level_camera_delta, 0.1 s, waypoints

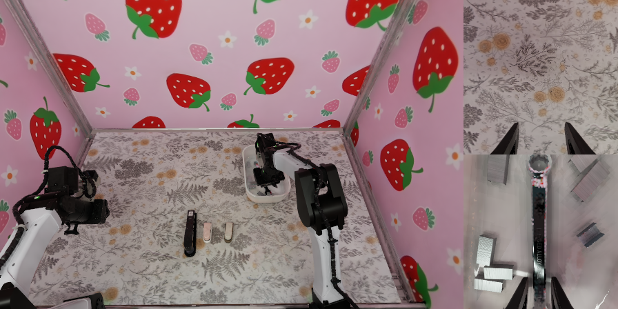R 124 867 581, -6 97 23, 97 0 25, 25. L -407 744 389, -1 91 41, 100 0 2, 49. Camera 885, 0 77 64, 100 0 0

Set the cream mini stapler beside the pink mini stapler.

R505459480502499501501 L501500500500500500501
